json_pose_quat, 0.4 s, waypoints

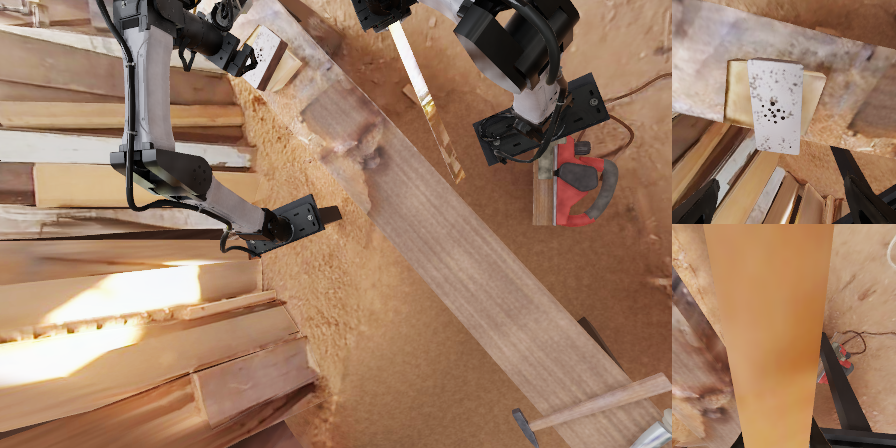R 274 -128 129, -2 7 -100, 2 -100 -7, 21. L 366 182 166, 5 2 -100, -83 -55 -5, 89. Camera -65 -190 898, 3 38 -93, -35 -86 -36
{"right": {"position": [0.274, -0.128, 0.129], "rotation": [0.034, -0.999, -0.011, 0.010], "gripper": 0.021}, "left": {"position": [0.366, 0.182, 0.166], "rotation": [0.020, -0.880, 0.474, -0.016], "gripper": 0.089}}

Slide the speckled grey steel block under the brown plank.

{"right": {"position": [0.290, -0.127, 0.152], "rotation": [0.046, -0.998, -0.008, -0.031], "gripper": 0.000}, "left": {"position": [0.377, 0.181, 0.151], "rotation": [0.017, -0.880, 0.475, 0.003]}}
